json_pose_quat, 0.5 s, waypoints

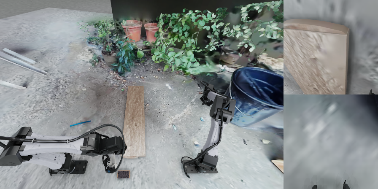R 504 -654 15, 27 -51 -81, -88 -48 1, 25. L 85 95 101, 27 -32 -91, 6 95 -31, 80. Camera -125 -29 823, 67 -1 -74, 0 -100 2
{"right": {"position": [0.504, -0.654, 0.015], "rotation": [0.159, 0.821, -0.483, 0.261], "gripper": 0.025}, "left": {"position": [0.085, 0.095, 0.101], "rotation": [0.139, 0.009, 0.977, -0.161], "gripper": 0.080}}

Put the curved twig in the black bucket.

{"right": {"position": [0.464, -0.598, 0.010], "rotation": [0.133, 0.836, -0.484, 0.220]}, "left": {"position": [0.085, 0.096, 0.100], "rotation": [0.139, 0.010, 0.977, -0.160]}}
